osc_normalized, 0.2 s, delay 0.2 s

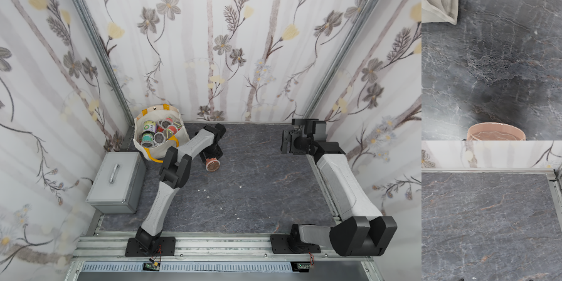R 341 -310 233, 74 -2 -67, -2 -100 1, 74. L 404 46 39, 24 11 -96, 41 -91 0, 64. Camera -147 72 882, 64 -3 -77, -2 -100 2

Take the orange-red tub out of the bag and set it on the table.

[0.000, 0.000, 0.000, 0.000, 0.000, 0.000, -1.00, 0.000, 0.002, 0.037, 0.003, 0.003, 0.000, -0.42]
